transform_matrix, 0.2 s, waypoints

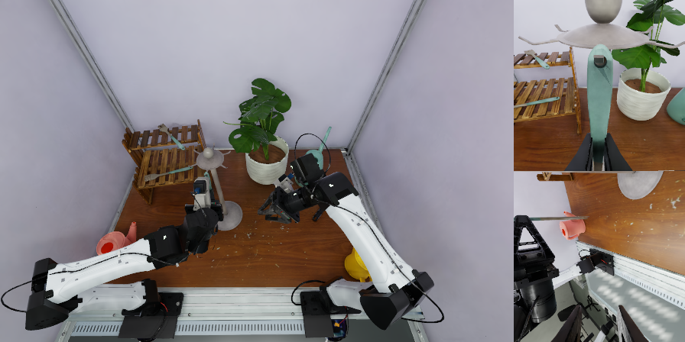R 191 -81 309, -2 77 -64, -14 -63 -76, 34. L 266 90 316, 98 -1 -19, -1 -100 0, 11. Camera -108 -62 892, 62 0 -78, -1 -100 -1
right matrix: 0.990 -0.141 -0.017 0.191 -0.078 -0.634 0.770 -0.081 -0.119 -0.761 -0.638 0.309; gripper: 0.034
left matrix: 0.191 -0.014 0.981 0.266 -0.004 -1.000 -0.014 0.090 0.981 -0.002 -0.191 0.316; gripper: 0.011

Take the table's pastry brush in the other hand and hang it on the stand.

right matrix: 0.958 0.229 0.170 0.197 0.026 -0.664 0.747 -0.075 0.285 -0.711 -0.643 0.305
left matrix: 0.082 -0.009 0.997 0.276 -0.014 -1.000 -0.008 0.088 0.997 -0.013 -0.082 0.316; gripper: 0.000
